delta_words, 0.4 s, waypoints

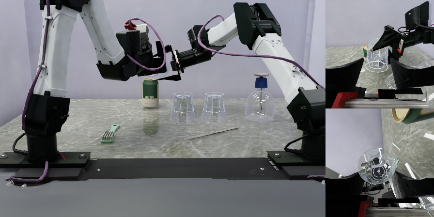R -23 132 1165, -96 28 0, 28 95 -11, 76. L -38 124 1142, 27 -8 96, 95 -15 -28, 86. Camera 303, 0 23 97, 100 0 0

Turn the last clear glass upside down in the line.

R up 4 tipaway 0 close 14 L right 5 down 6 away 5 cw 1 open 1
